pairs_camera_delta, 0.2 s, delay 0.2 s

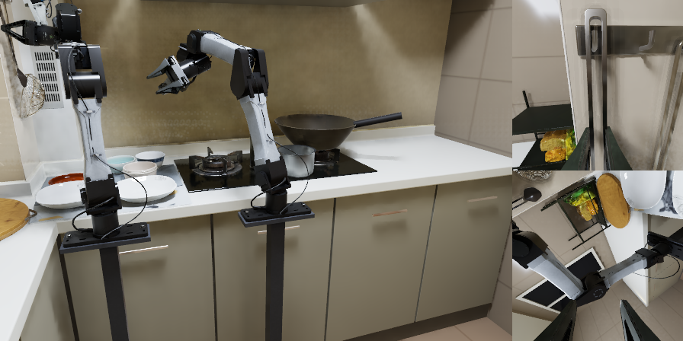R -306 -262 1143, -75 49 -45, 52 85 7, 49. L -719 -410 1090, -97 -11 -22, -18 -30 94, 17. Camera 467, 0 -95 -32

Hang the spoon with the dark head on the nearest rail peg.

R: position x=+0 y=+0 z=+0 grip=+1 | L: position x=-4 y=+3 z=-1 rotation rx=+0.5 ry=-0.7 rz=-0.1 grip=-17
